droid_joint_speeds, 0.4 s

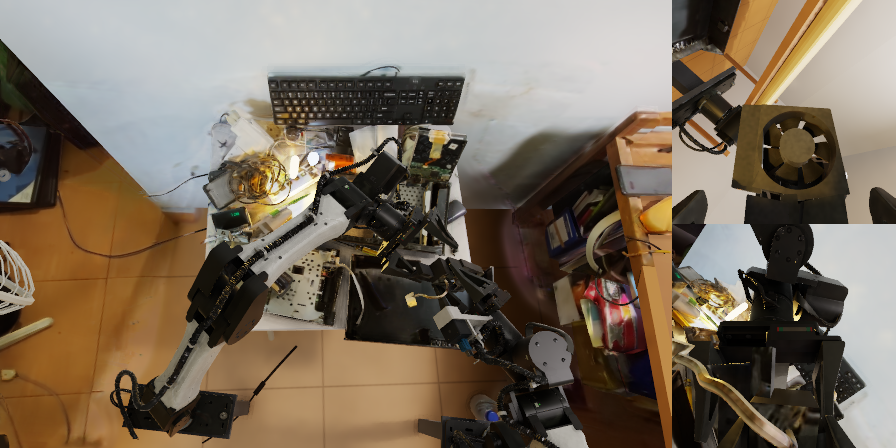R joints 17 40 15 23 -25 -49, 256 -157 240, 74 67 -3, 46 -48 74, 42. L joints -39 133 115 -39 74 -76, 298 -145 199, -49 -84 -23, 48 -49 73, 93. Camera 44 21 926, 39 2 -92, 10 -100 2

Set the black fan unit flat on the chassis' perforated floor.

[0.04, 0.26, 0.21, -0.10, 0.15, 0.24, 1.00, 0.19, -0.19, 0.09, -0.74, -0.56, 0.25, 0.00]
